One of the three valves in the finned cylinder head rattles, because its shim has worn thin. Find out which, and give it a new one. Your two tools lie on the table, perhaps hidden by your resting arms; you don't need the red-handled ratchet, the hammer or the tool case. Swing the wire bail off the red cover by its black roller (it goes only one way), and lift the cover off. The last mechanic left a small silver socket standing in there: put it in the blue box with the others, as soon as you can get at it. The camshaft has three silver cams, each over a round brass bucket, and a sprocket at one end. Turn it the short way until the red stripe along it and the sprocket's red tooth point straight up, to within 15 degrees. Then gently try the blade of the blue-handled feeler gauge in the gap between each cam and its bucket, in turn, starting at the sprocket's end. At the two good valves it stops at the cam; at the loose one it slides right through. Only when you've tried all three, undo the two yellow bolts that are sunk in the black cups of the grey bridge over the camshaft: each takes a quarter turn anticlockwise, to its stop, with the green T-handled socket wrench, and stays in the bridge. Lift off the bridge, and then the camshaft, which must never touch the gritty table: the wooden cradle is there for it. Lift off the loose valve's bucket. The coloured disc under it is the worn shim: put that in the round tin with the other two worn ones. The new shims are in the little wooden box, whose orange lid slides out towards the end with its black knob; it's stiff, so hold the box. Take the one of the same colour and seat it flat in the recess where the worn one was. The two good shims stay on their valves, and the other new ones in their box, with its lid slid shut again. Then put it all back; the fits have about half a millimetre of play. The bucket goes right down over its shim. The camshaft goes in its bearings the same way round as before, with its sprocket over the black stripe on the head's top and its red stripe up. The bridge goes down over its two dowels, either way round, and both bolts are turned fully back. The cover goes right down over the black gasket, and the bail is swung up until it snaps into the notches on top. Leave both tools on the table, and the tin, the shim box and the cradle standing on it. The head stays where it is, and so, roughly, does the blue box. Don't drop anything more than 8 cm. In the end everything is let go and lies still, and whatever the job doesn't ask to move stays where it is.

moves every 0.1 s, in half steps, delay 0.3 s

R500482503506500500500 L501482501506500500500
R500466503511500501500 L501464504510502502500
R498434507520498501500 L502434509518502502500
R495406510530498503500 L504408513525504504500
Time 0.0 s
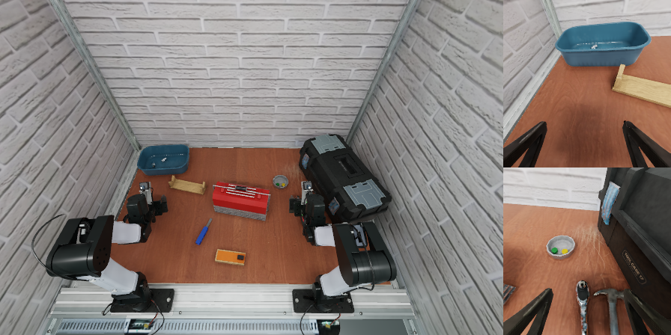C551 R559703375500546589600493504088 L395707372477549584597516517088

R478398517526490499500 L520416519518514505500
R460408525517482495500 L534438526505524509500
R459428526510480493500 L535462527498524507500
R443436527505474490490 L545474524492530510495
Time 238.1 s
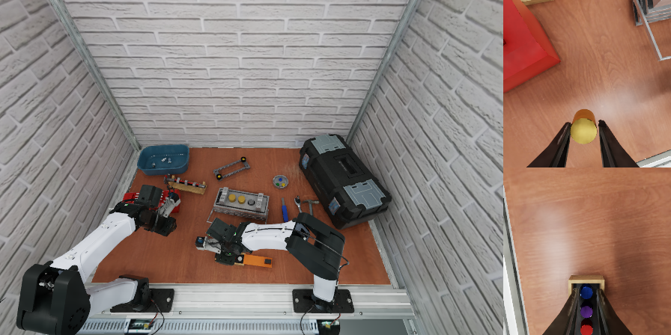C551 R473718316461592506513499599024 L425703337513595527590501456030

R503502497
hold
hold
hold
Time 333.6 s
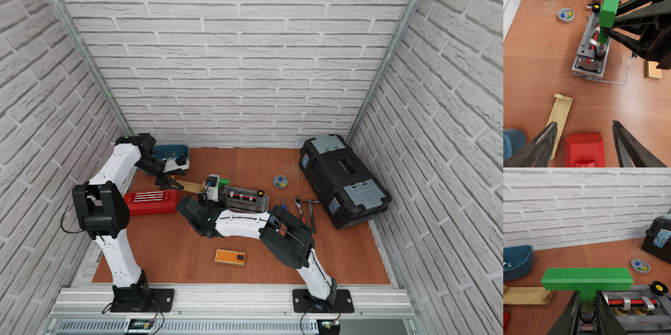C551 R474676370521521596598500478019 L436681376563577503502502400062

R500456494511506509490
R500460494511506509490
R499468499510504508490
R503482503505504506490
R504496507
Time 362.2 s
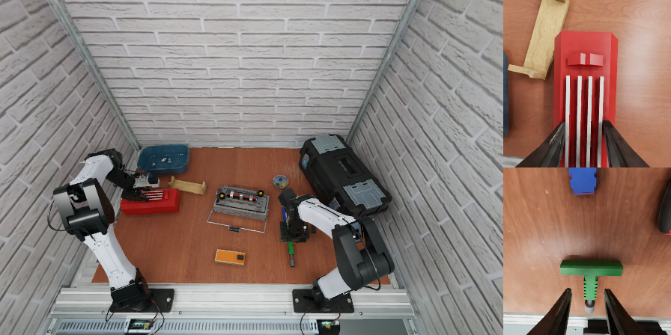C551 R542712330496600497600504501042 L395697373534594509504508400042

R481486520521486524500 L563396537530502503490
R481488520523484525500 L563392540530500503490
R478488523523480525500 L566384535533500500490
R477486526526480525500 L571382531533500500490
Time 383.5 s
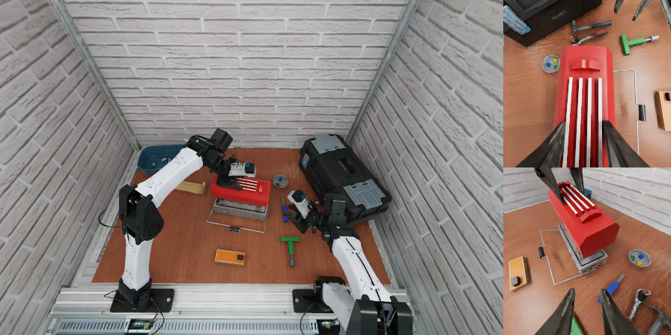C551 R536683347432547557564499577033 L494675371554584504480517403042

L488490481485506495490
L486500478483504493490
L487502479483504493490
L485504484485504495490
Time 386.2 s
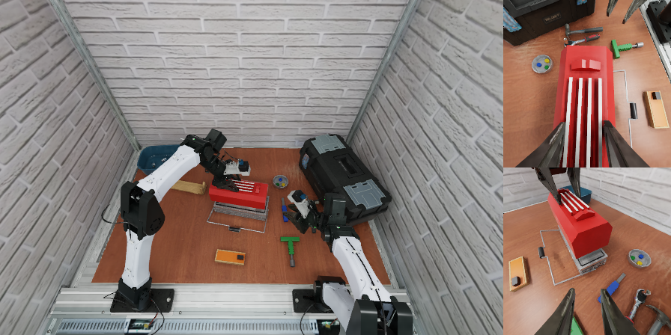C551 R536683347432547557564499577033 L491680370559580491479505402042

L507506505512500495490
L507490507513500494490
L508486506513500494490
L505482506512500495490
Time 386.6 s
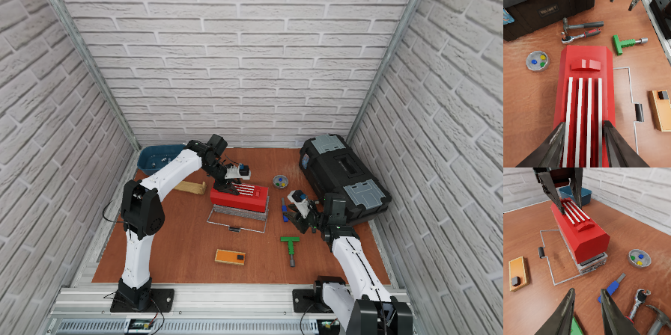C551 R536683347432547557564499577033 L491686370559580491479505402042

L504484502509500495490
L503484500509500495490
L503486497509500495490
L504490496507500496490
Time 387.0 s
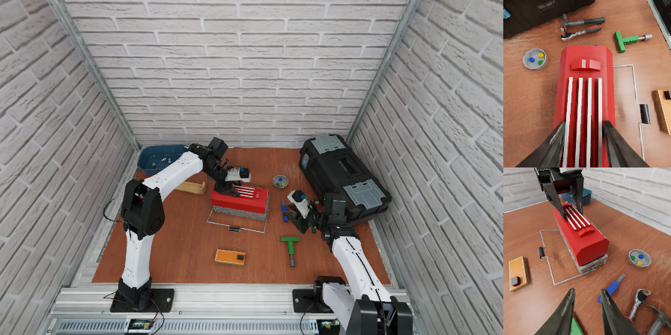C551 R536683347432547557564499577033 L491689370560580491479505402042

L503492497506500497490
L503496497
L503500497
hold
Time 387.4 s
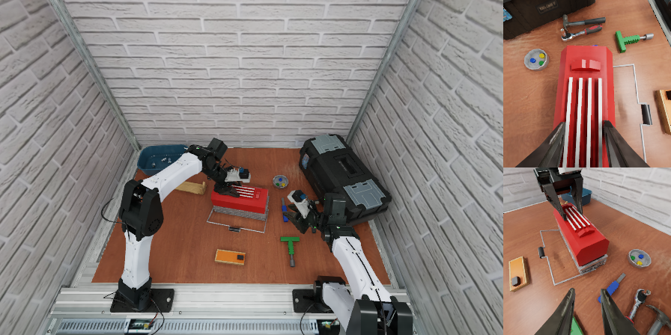C551 R536683347432547557564499577033 L491689370560579493479507403042

hold
hold
hold
hold
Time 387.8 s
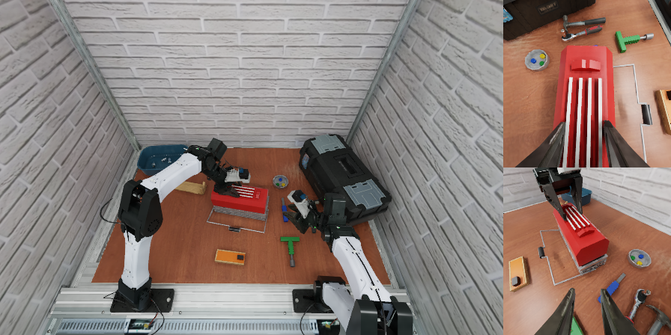C551 R536683347432547557564499577033 L491688370561579493479508403042

hold
hold
hold
L504498499
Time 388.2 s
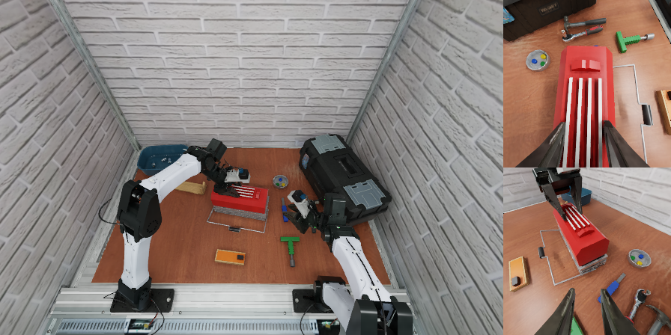C551 R536683347432547557564499577033 L491688370561579494479509403042

L506498500499500499490
L507498499
L509498498
L506500500499500501490
L504502502
L504502502
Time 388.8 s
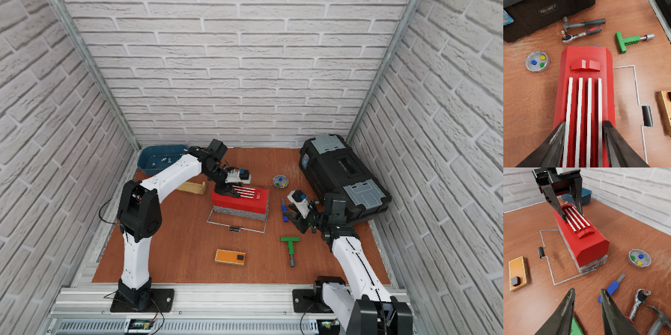C551 R536683347432547557564499577033 L492688369561579494478509403042

L504502502498500504490
L506504503
L507504505
L505502506
L504502504
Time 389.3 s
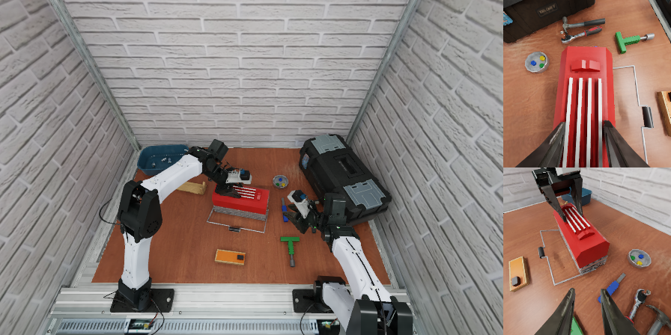C551 R536683347432547557564499577033 L493689369561579494478510403042

L504502504
L504502504
L504502504
L504500504
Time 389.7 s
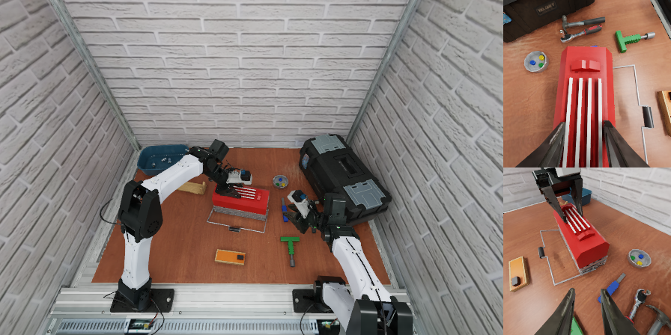C551 R536683347432547557564499577033 L493689369560580494478509403042

L503500503
hold
hold
hold
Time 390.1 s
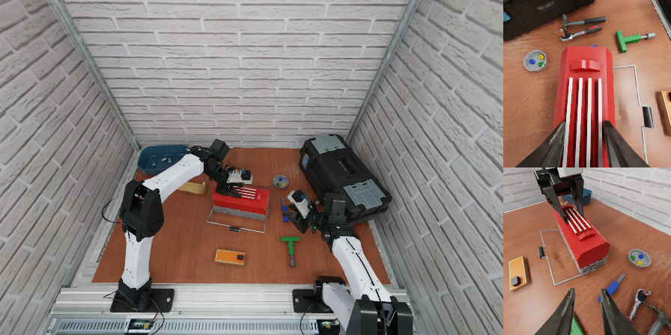C551 R536683347432547557564499577033 L493689370560580493478508403042

L500500503499500499490
L497500503
L497502506497498500490
L498502507494498500490
L497502508494498500490
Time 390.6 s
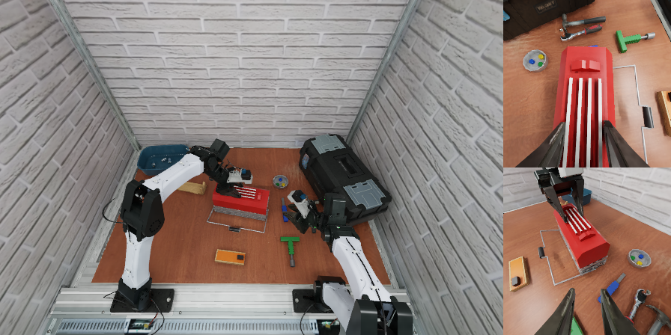C551 R536683347432547557564499577033 L493689370560580493478508403042

L497504508494498500490
L497504508
L498504510496498498490
L497504508
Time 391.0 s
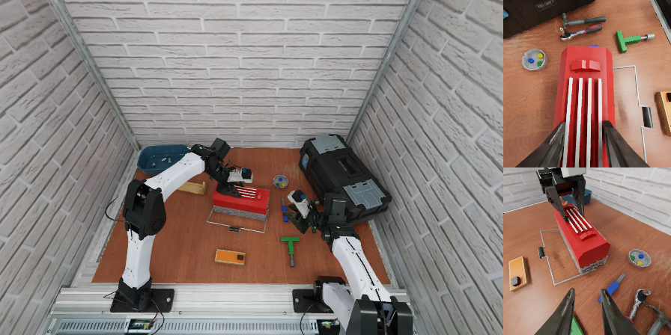C551 R536683347432547557564499577033 L493689370559580492479505402042

L498504507
L497502506
L497502506
L497502506
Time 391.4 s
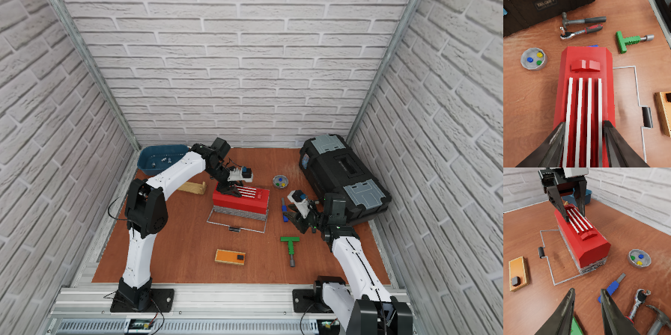C551 R536683347432547557564499577033 L493690371559580490479504402042

L497502506
L498502504
L498502504
L500502503
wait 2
L501502501499500499519
L501502501499500499519
L501502501500500500517
L490504495498500507500
L486502494497498508500
L486504494497498508500
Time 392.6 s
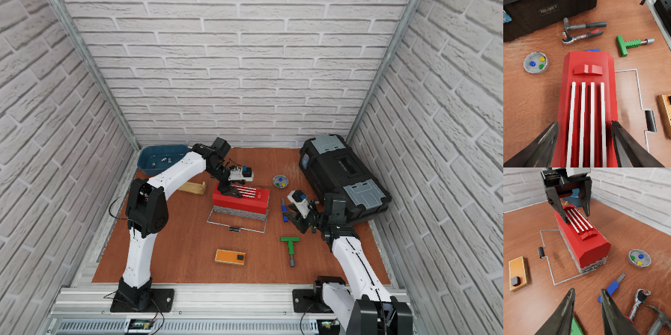C551 R536683347432547557564499577033 L495689372562578490479505402059

R484492501501496499500 L486488494501500507500
R469484501504490496500 L488472495506500503500
R445468504509484492500 L486452496511500501500
R431454511515482489500 L482434498516500497500
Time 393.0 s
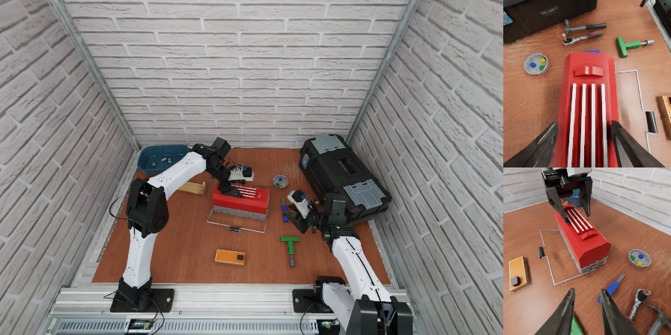C551 R535683347432547557564499577033 L495689372562578490479505402059

R440450514516486491500 L479426497517500495500
R438458512513488491500 L463424501517496495500
R433464512510488491500 L450436504514494495500
R430466512509486492500 L445452504511494498500
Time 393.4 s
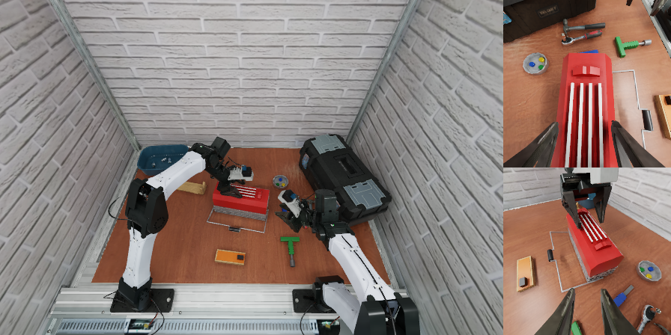C551 R525678346427547550553493585033 L494686371562578491479506403059

R430480512505488490500 L430460503507492499500
R431496511502490490500 L422458500507490499500
R429506508501490489500 L415454498506488497500
R426512505499490487500 L411452494507486496500
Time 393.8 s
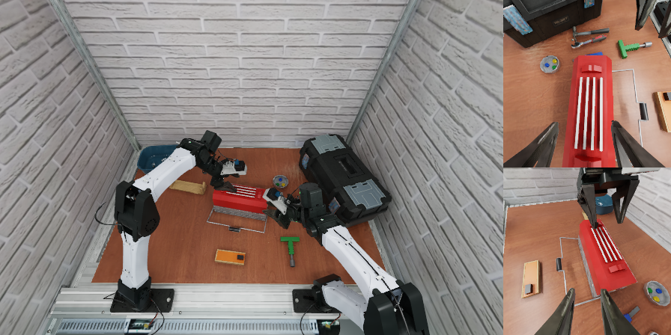C551 R514676345425549544544488589033 L488679373564577497482511402059

R425512503501490489500 L413454490507488496500
R421512502501490489500 L413460484504490496500
R425520497501490489500 L413464481503490494500
R427524496499492487500 L413470476503488494500
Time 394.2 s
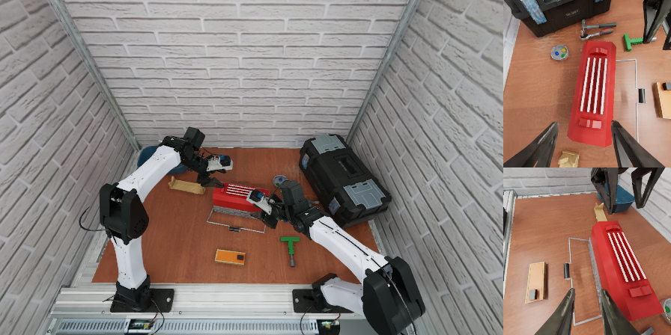C551 R502680344425556534534489593033 L474675375564577504491513401059

R431526495499492487500 L415474471503488494500
R446530497499494487500 L417474467503488494500
R459534499498498489500 L418476466503490494500
R469536501496500490500 L418482463500490494500
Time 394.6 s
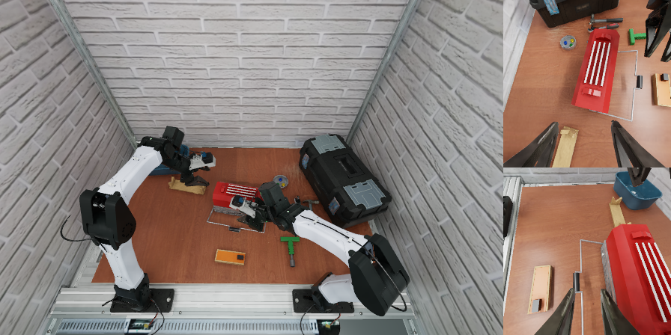C551 R489687340427564524523490597033 L458672375564576511502513401059

R476536503496500490500 L428492462497490494500
R483528508496502493500 L441498462496492496500
R487522509497502494500 L454502464496494496500
R488508508 L473496470
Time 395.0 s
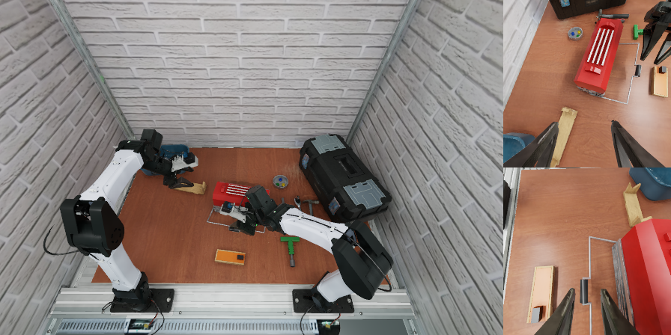C551 R485694339432570520520492598033 L445671373564575517510513401059

R487506506 L486502475496500496500
R487506506500502500500 L494506478495500494500
R488510505499500499500 L495512480493500495500
R490512504 L495514483493500495500
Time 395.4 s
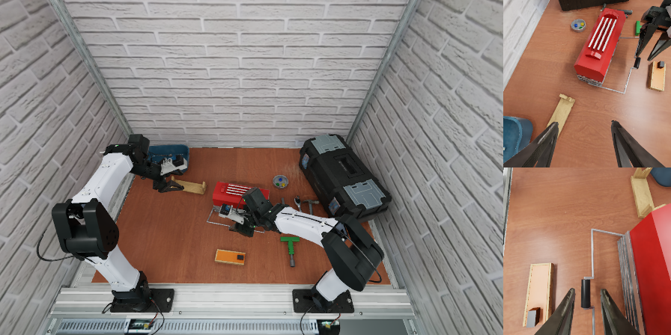C551 R484699339435574517520494598033 L437673371564575518515510402059

R490506504 L498514486492500497500
R490502504500500500500 L501518489492502497500
R490502504 L501522489489502497500
R490504504499500499500 L500526492489502497500
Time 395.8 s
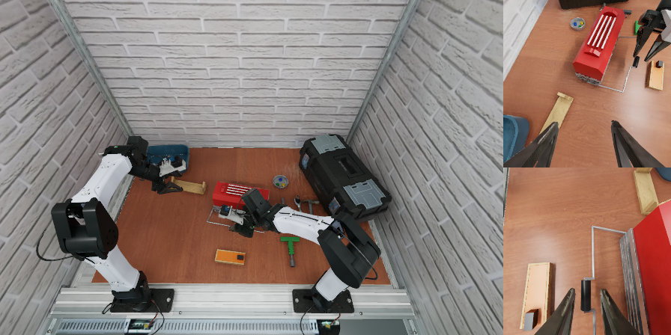C551 R484702339436575516519495598033 L436674370564575517516509402059

R490502504 L501520489490502495500
R490500504 L501510489493500495500
R490496504 L502506487494500497500
R490496504 L502504487494500497500
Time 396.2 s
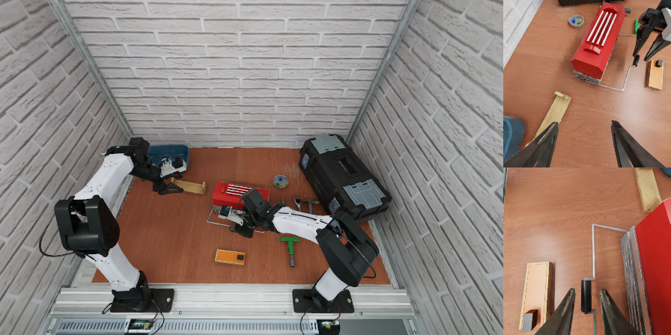C551 R484703339436575516519496598033 L436677370564575514516505401059

R490496504 L501504486494500497500
R490496504 L501504486
R491496502 L502504487
R496496501 L500502492
L500498494
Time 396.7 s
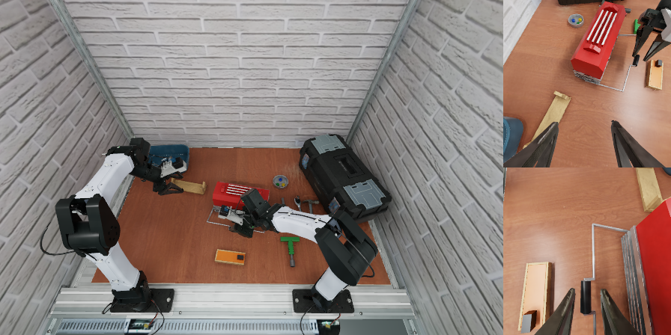C551 R484703339436575516519496598033 L436678370565575514516504401059

L500498497
hold
hold
hold
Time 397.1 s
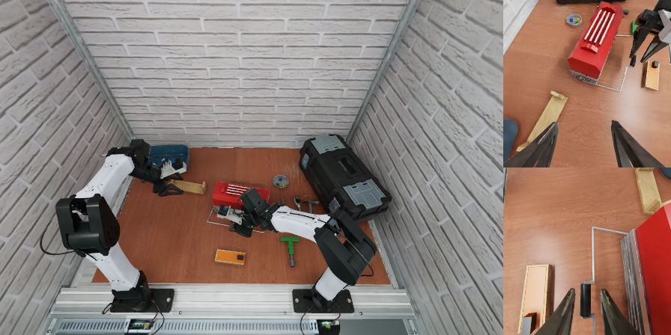C551 R483703339436575516519496598033 L436678369565575512516502401059

R501512499499500499500
R501520499496500496500
R501526499496500496500
R501526499496500496500
R500520497497500497500
R500518497497500497500
R500518497
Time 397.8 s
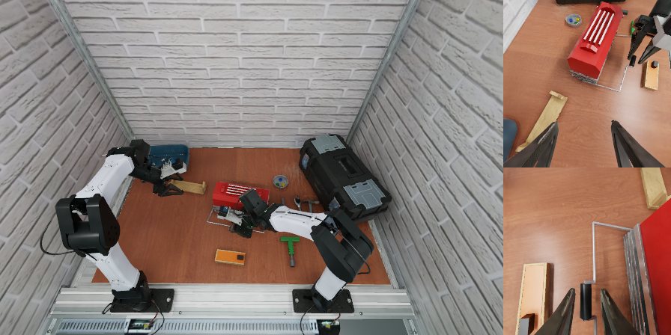C551 R483706339438577514519498598033 L436678369566575512516502401059

R501520499497500497500
R501514499
R501510499
R500504500
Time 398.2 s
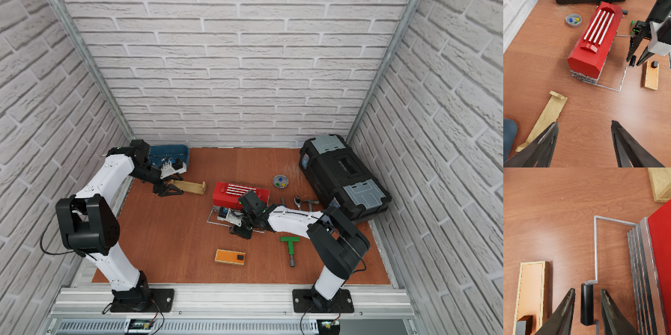C551 R483708339439578513520499598033 L436678369566575512516502401059

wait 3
R500502500500500500493
R501502499500500500493
R501502499500500500486
R501502499500500500486
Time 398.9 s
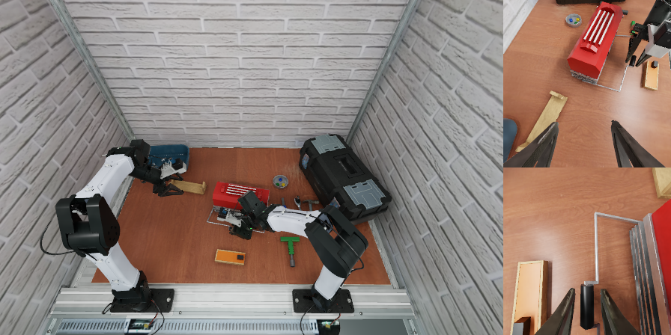C551 R483709339440579513520499598032 L436678369566575512516502401059

R501502499500500500487
R501502499500500500491
R501502499500500500494
R503502500500500500495
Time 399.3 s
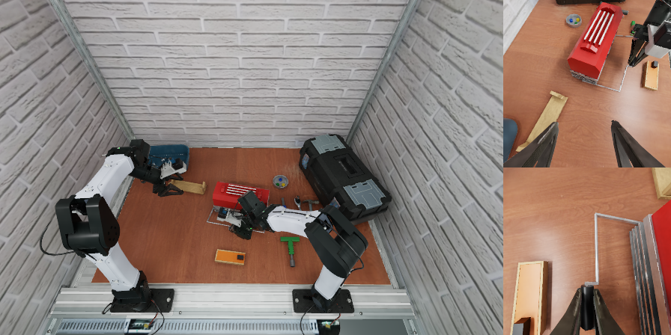C551 R483709339440579513520499598015 L436678369566575512516502401059

hold
hold
hold
hold
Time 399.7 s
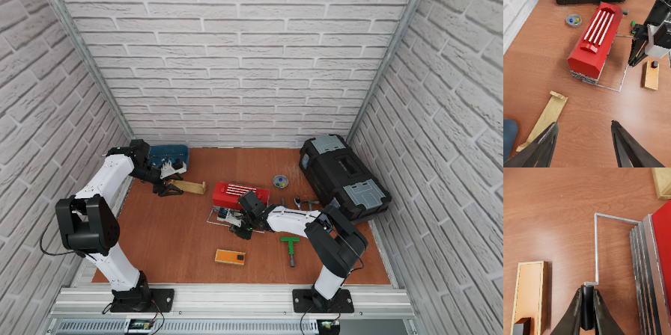C551 R483709339440579513520499598015 L436678369566575512516502401059

hold
R504494504
R504486507
R506458516
R508430527
R512404543
R515386556
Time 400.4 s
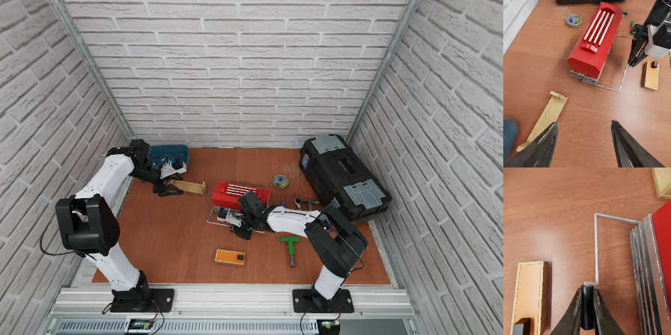C551 R483709339440579512520500598015 L436678369566575512516502401059

R517376576508500500490
R521376589510500499490
R522396590508500500490
R518426570
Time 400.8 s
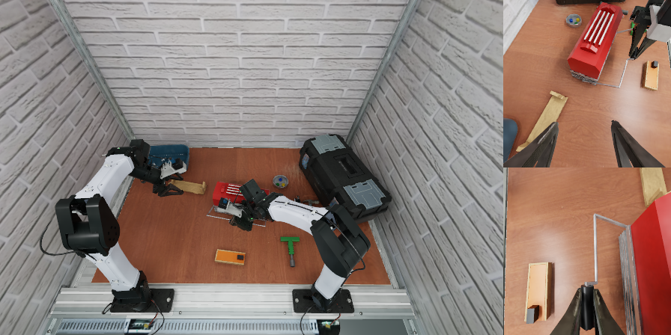C551 R484699344440579509520504598015 L436678369566575512516502401059

R513442547493500501490
R508452527491500502490
R509456525494500503490
R509458525
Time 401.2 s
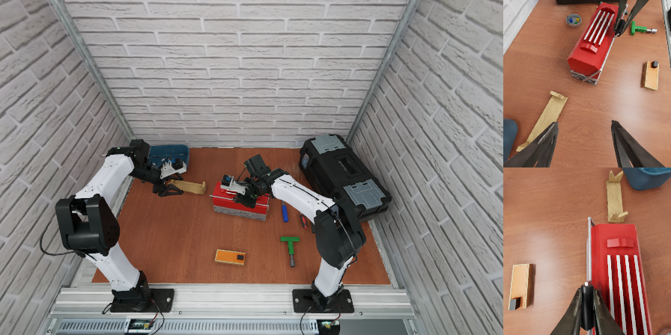C551 R488686361441579515520496598015 L436678369566575512516502401059

R508456527
R507458526
R507458520
R506460519
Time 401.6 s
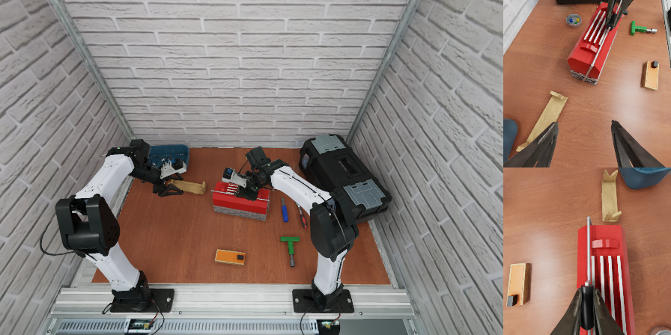C551 R489685366441580513520499598015 L436678369566575512516502401059

R506462519
R507462520
R507462523
R506464519
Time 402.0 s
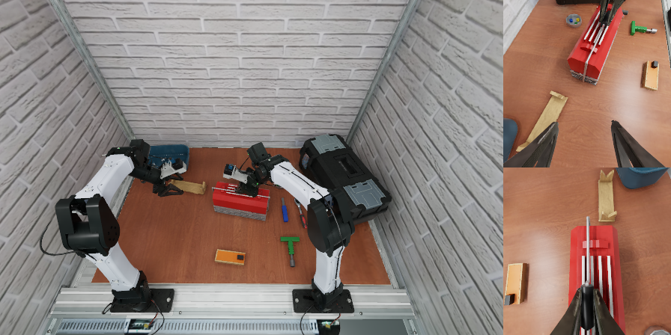C551 R489684369441580512520500598015 L436678369566575512516502401059

R506464516
R505466514506500503490
R505466514506500503490
R505466514506500503490
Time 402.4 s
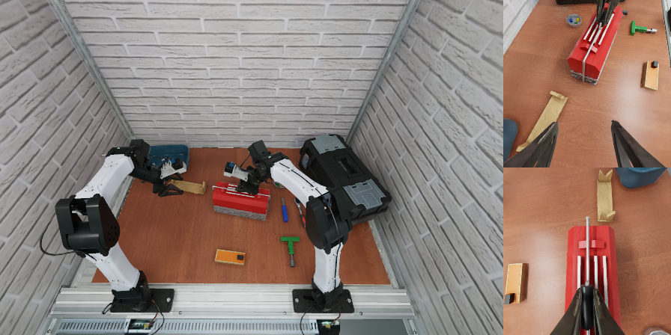C551 R489684370441580511520502598015 L436678369566575512516502401059

R505466514507500505490
R504466510506500503490
R503470506506500503490
R503470506506500503490
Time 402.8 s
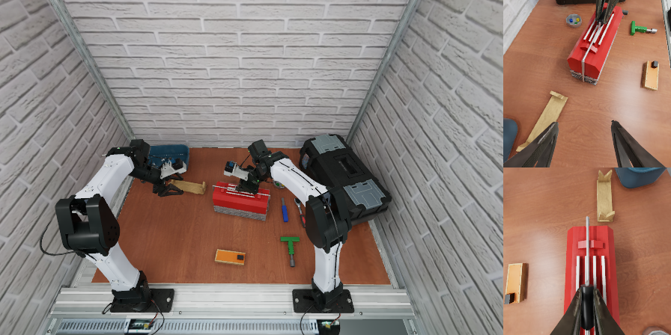C551 R490684371441580511520502598015 L436678369566575512516502401059

R503470506507500505490
R503472506507500505490
R503472506507500505490
R503472506507500505490
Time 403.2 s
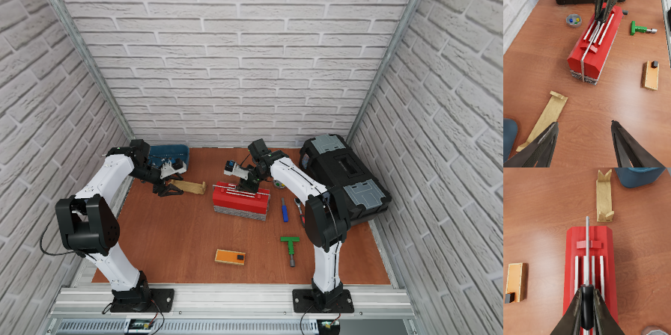C551 R490684371441580510520502598015 L436678369566575512516502401059

R503472506507500505490
R503472506507500505490
R503472506507500505490
R503472506507500505490
R503472506507500505490
R503492503507500505490
R501512501507500505490
R501512501507500505518
R500508500507500505518
R500506497503500503514
R492522483
R493536480492498497500
R493538477490498498500
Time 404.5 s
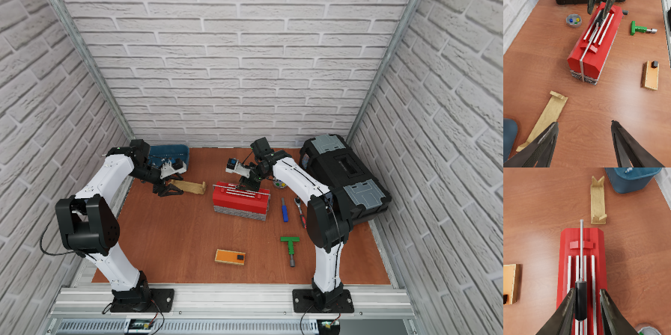C551 R491681374440578515521497598032 L436678369566575512516502401059

R496522477494498500500
R498496477499498501500
R502456485507498505500
R506420486517500509500
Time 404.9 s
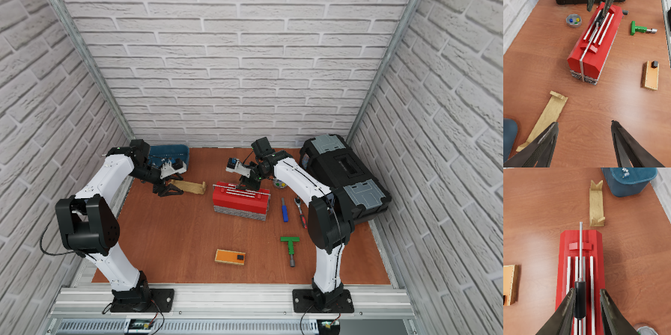C551 R491683373439578515521497598032 L436678369566575512516502401059

R529426485512500505500
R552444483
R569480481493498495500
R573504480486498494500
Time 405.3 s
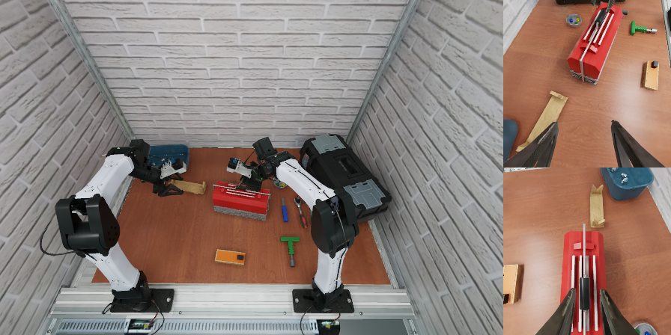C551 R492674372437575520521491597032 L436678369566575512516502401059

R562512474483496493500
R548506470488494495500
R536500471489494497500
R528498472490494498500
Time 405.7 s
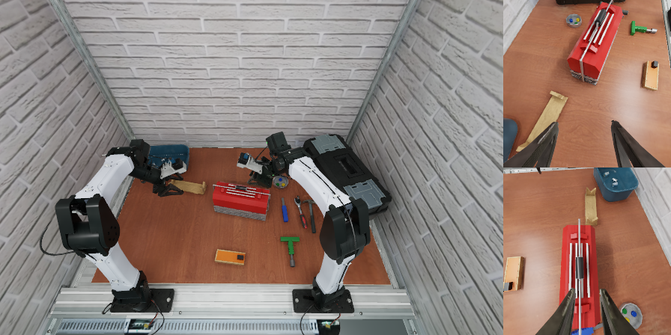C551 R502671372438576522523491597032 L436678369566575512516502401059

R524502473489494499500
R521502476489496499500
R517500477490496501500
R515498478490496501500
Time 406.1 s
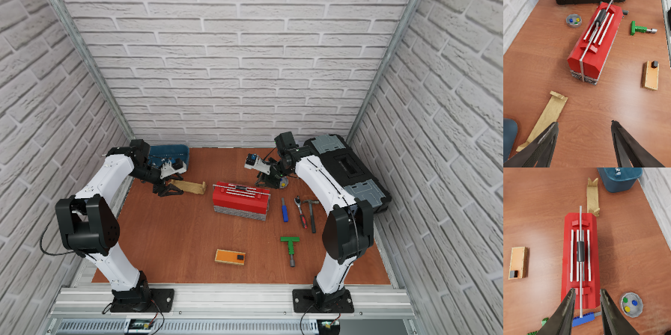C551 R509671370440578518521494597032 L436678369566575512516502401059

R515498478492496500500
R515498481492498500500
R508496482493498501500
R504494483494498503500
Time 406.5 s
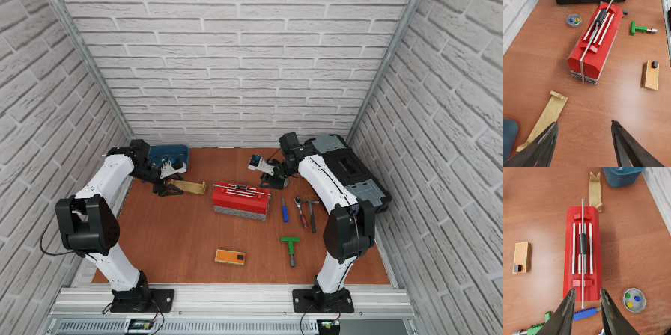C551 R512672369440579516521497598032 L436678369566575512516502401059

R499492484
R498494486
R499494487
R499496487
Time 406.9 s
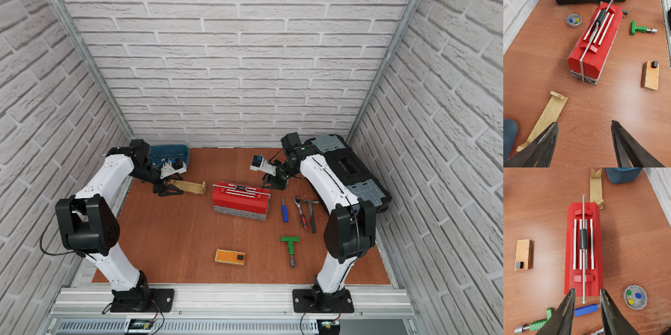C551 R513672369441579515521497598032 L436678369566575512516502401059

R501496489
R499494493
R499496496
hold
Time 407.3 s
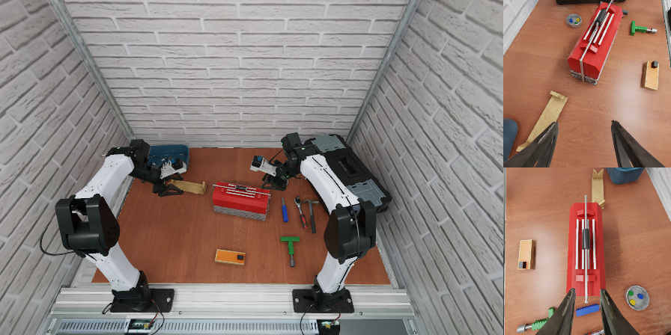C551 R513672367440579513520499598032 L436678369566575512516502401059

hold
hold
hold
hold
